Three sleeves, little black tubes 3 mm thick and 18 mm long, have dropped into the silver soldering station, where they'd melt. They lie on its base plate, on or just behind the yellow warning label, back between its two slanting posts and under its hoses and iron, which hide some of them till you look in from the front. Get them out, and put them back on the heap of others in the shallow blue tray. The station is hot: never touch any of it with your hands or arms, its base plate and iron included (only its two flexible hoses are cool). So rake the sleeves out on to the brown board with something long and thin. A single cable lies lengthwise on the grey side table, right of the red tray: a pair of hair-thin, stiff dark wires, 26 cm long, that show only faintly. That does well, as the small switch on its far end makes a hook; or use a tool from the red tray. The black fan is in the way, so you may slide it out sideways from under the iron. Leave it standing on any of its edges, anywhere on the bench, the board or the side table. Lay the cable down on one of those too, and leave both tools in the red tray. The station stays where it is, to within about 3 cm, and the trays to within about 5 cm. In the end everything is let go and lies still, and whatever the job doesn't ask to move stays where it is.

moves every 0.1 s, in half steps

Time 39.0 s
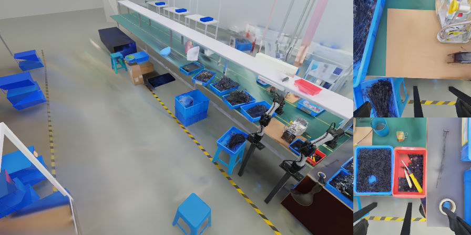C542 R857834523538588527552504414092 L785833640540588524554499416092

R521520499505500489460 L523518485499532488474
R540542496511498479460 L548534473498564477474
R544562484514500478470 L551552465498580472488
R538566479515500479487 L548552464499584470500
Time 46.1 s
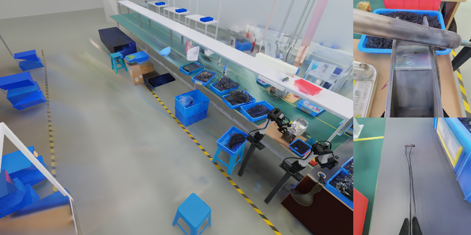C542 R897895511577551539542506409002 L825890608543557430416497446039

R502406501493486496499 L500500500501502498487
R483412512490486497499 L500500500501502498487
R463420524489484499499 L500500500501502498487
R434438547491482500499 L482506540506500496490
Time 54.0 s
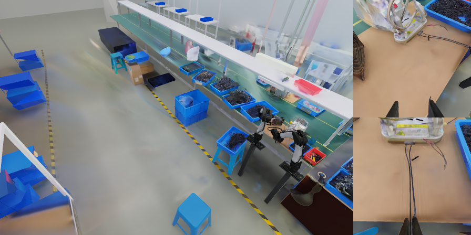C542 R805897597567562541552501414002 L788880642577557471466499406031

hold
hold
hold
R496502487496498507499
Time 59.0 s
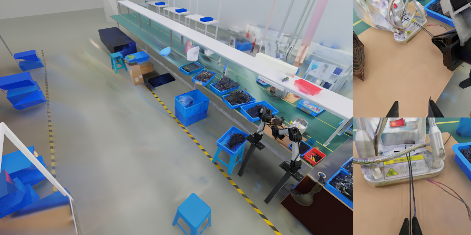C542 R825902612584548526530500405002 L788880642577557471466498406031

R479498510504492518499
R464494504504492518499
R453488492503494517499
R441488484503496520499
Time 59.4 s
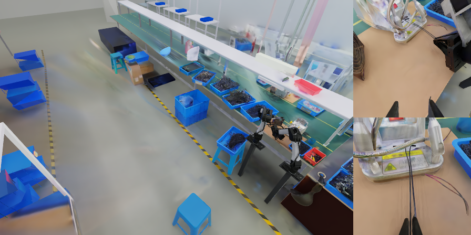C542 R823902610582551525530498405002 L788880642577557471466498406031

R434482484506496514499
R436476485511498510499
R405482470509498518499
R376486453509498527499
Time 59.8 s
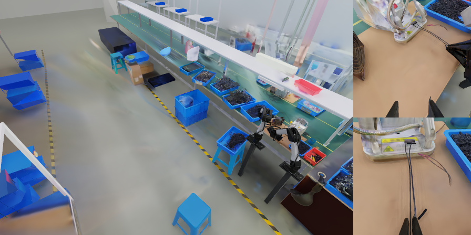C542 R812902604582553523532492406002 L788880642577557471466498406031

R380484439505474530499
R404484429502452532499
R462482416484444532499
R504482421470440528499
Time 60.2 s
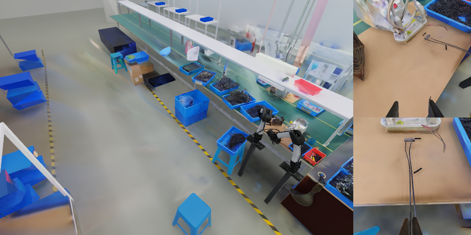C542 R799899593567562540551501414002 L788880642577557471466498406031

R528484467481466515499
R538488504494492504499
R529500522500504500499
R527504527503510499499
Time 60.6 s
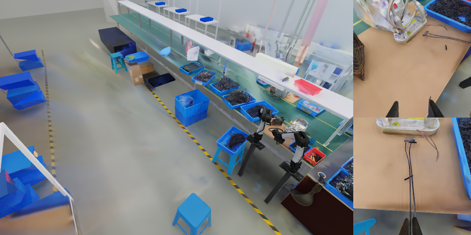C542 R805897592564566540554499416002 L788880642577557471466498406031

R517500520504506500499
R510496512
R505492507
R504494506
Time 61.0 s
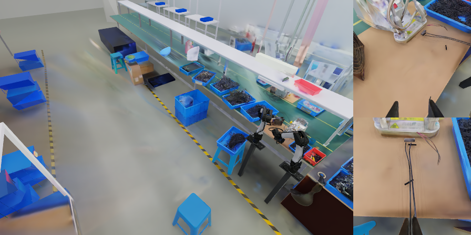C542 R806898593565565539553498415002 L788880642577557471466498406031

R504494506
R504494506
R503494504
R501496503
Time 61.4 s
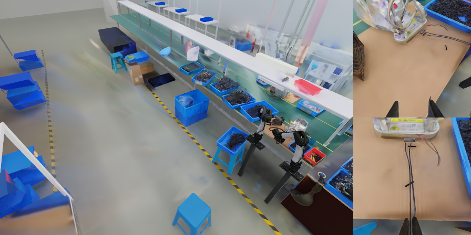C542 R807898594565565540552500415002 L788880642577557471466498406031

R499496502
hold
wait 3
R497488505498498513499
R495480509498496526499
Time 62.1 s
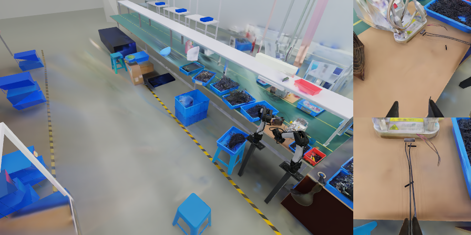C542 R807898594564567539552500415002 L788880642577557471466498406031

R499492506492496525499
R500510504486496522499
R488510501490496515499
R479504501495498511499
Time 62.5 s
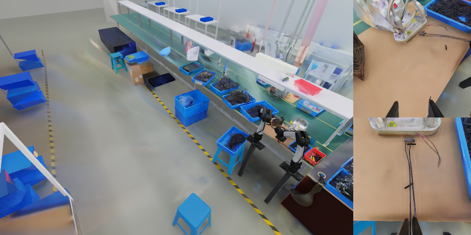C542 R809896595558573536551502414002 L788880642577557471466498406031

R468504484495498509499
R461506467497500510499
R457504456497500505499
R456502449497500501499
